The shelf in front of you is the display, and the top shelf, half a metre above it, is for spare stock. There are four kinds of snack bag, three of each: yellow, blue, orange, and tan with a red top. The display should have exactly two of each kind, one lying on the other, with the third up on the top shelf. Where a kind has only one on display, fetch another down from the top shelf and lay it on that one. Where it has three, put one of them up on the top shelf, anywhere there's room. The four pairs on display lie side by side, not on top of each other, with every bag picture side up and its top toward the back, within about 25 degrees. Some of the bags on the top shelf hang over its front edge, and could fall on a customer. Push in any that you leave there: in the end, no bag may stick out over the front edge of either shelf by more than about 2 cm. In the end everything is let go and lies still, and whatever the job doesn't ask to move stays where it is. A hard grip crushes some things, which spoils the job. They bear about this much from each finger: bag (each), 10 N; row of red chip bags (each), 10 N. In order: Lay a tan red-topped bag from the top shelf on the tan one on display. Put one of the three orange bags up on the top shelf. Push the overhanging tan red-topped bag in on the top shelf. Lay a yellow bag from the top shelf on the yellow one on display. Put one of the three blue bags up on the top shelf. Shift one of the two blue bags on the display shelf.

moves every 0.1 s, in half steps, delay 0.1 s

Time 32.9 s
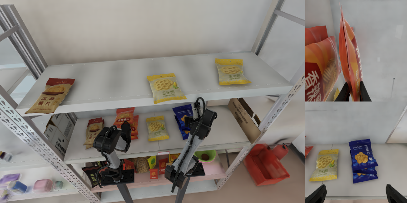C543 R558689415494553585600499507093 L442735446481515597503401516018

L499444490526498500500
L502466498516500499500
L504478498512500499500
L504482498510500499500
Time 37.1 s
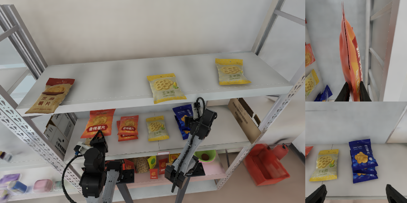C543 R558689415494553585600499507093 L428667374482498598502400498018

L507496424500500496500
L507500422
L508492408502500496500
L507494426
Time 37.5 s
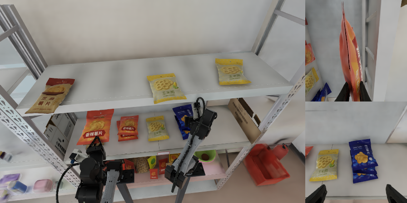C543 R558689415494553585600499507093 L428663362481495598502400496018

L508498432500498496500
L512498433498500496500
L513488419500498496500
L510490442
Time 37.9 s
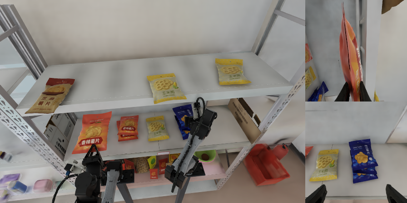C543 R558689415494553585600499507093 L429659348480489597502401489018

L511476449498500496500
L515458447500500496500
L517418455506500498500
L518394471512500499500
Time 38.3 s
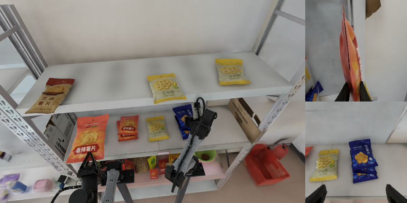C543 R558689415494553585600499507093 L431651335479481596503402481018

L512392525
L510392569496502498500
L505406611490502497500
L504412628490502495500
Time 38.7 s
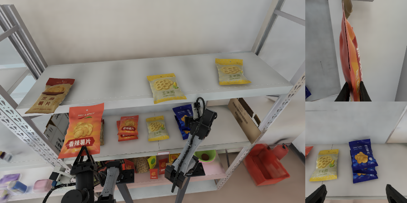C543 R558689415494553585600499507093 L432632336478476595504403476018

L503430614494502496500
L502440596498502496500
L501448582500502496500
L501460554
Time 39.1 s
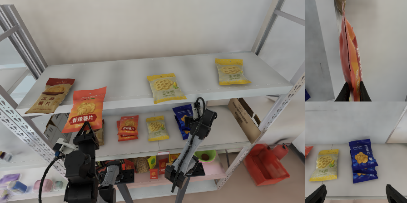C543 R558689415494553585600499507093 L432623355478484596504401484018

L500464560502502496500
L498466570500502496500
L497466582498502496500
L498472570
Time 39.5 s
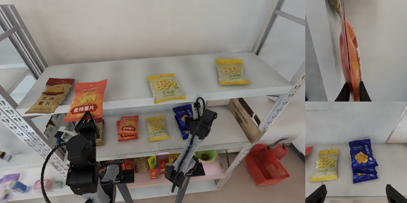C543 R558689415494553585600499507093 L431618365478485596504401486018

L495476576496502496500
L495480576498502496500
L493476580498502498500
L496478562
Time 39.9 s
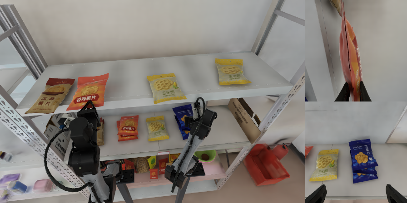C543 R558689415494553585600499507093 L430616378479491597503400491018

L494482568500502496500
L492486568500502498500
L492488570500502498500
L490490560500500498500
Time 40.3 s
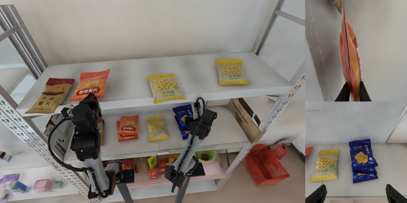C543 R558689415494553585600499507093 L429616390479495598502400496018

L491502550496500496500
L492512534496498496500
L495514522496500496500
L495512516
